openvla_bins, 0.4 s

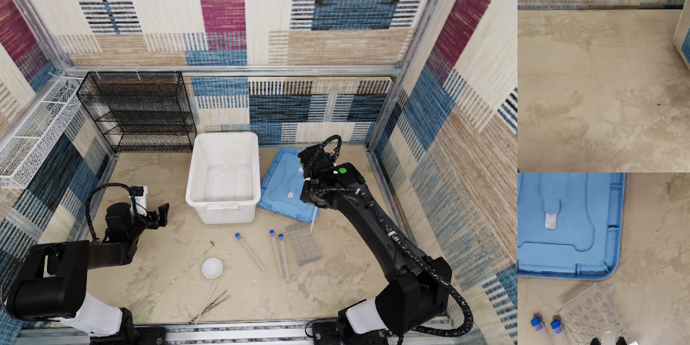R 176 73 800, 14 21 97, 95 25 -19, 10. L -363 115 939, 12 -42 90, 99 4 -11, 94. Camera 886, 0 -63 -77

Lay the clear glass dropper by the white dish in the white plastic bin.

68 82 132 132 99 100 0 128 128 128 128 128 128 255
